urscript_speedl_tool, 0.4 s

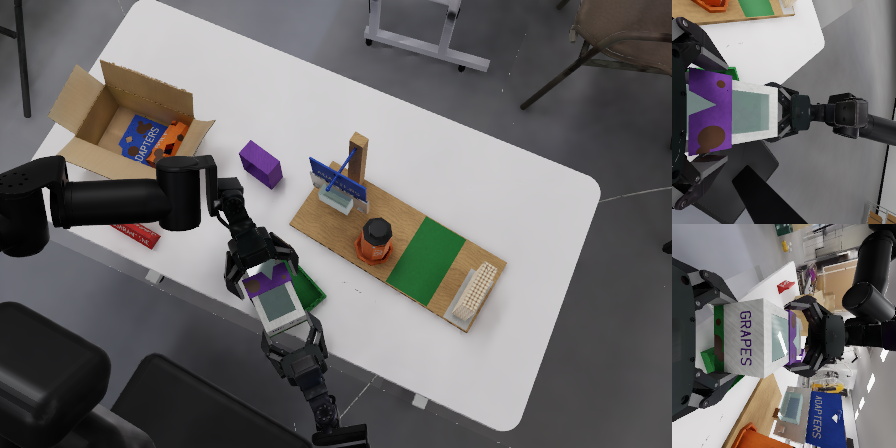R -99 1278 207, -40 26 88, 91 0 41, 81. L -127 1231 264, 30 71 -64, -90 0 -43, 102. Camera 1340, 0 95 31, 100 0 0

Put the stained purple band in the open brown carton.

speedl(in_tool([0.000, 0.000, 0.000, 0.00, 0.00, 0.00]), a=5) # right
rq_move(158) # right
speedl(in_tool([0.001, 0.000, -0.001, 0.00, 0.01, -0.01]), a=5) # left
rq_move(34) # left
